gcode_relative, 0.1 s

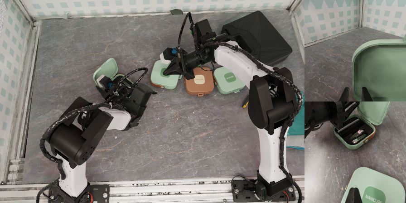R 404 -4 91, -10 81 -58, 99 12 0, 0. L 372 239 63, 67 72 -16, 73 -68 -2, 18. Camera -20 47 880, 37 1 -93, -3 -100 -2

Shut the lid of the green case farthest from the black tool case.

T1 G91 G1 X-1.1 Y0.4 Z-1.3 A-0.3 B0.4 C0.0 S0.0
T2 G91 G1 X-3.4 Y-3.8 Z8.7 A-2.6 B2.5 C-1.3 S17.7
